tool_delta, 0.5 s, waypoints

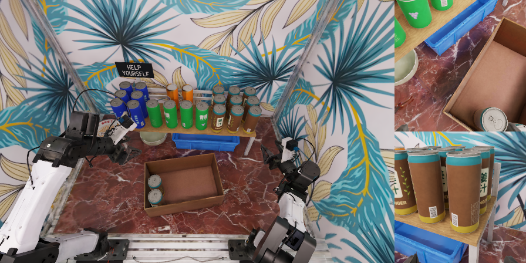R 316 630 439, -36 0 93, 93 1 36, 68. L -224 562 382, 55 68 48, 67 -1 -74, 75. Camera 896, 1 78 63, 100 -2 0

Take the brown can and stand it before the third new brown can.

done
